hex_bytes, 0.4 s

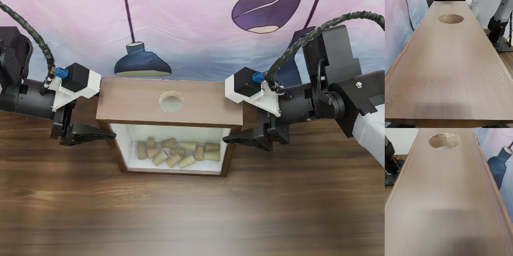R 63 638 295, -85 52 4, 5 0 100, 73. L -136 638 303, 92 40 -3, -3 0 -100, 73. Camera 859, 0 92 40, 100 0 0

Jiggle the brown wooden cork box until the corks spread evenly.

7B27FD828800800800A5E7B77FA81B800800800A69
